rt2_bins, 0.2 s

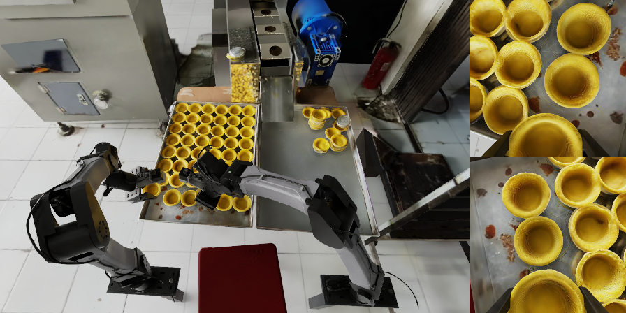R 258 163 60, 16 48 -86, 96 -29 2, 60. L 277 343 53, 23 -47 -85, -97 -21 -14, 60. Camera -101 30 814, 57 4 -82, 5 -100 -1

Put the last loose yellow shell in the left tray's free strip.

0 128 127 122 125 129 128 95 127 128 122 126 134 128 93
